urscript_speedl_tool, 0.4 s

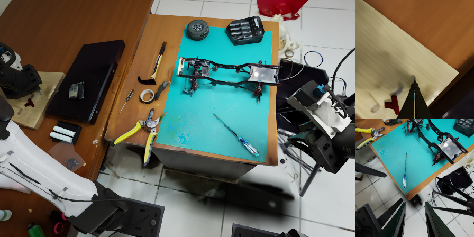R 209 431 134, -37 84 39, 75 2 66, 36. L -523 540 359, -18 93 33, 87 -1 49, 3. Camera 559, -9 92 39, 99 10 0

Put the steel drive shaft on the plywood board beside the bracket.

speedl(in_tool([0.000, 0.000, 0.000, 0.00, 0.00, 0.00]), a=5) # right
rq_move(157) # right
speedl(in_tool([-0.002, 0.001, 0.000, 0.00, 0.00, 0.00]), a=5) # left
rq_move(255) # left
